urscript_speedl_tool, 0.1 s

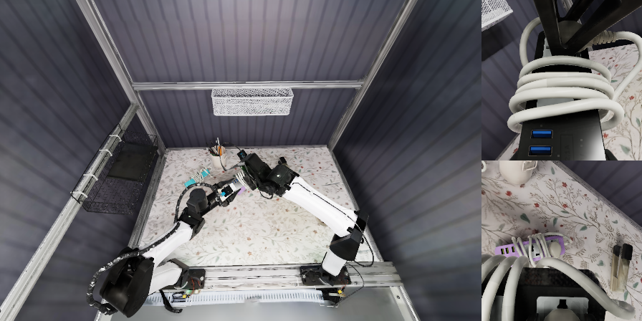R 54 614 432, -11 69 72, 80 -37 48, 29. L -31 669 400, 76 6 65, 56 47 -69, 49. Camera 912, 0 78 63, 100 1 0

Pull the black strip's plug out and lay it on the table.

speedl(in_tool([-0.001, 0.006, 0.002, 0.02, 0.02, 0.01]), a=5) # right
rq_move(255) # right
speedl(in_tool([0.000, 0.000, 0.000, -0.03, 0.01, -0.03]), a=5) # left
rq_move(152) # left
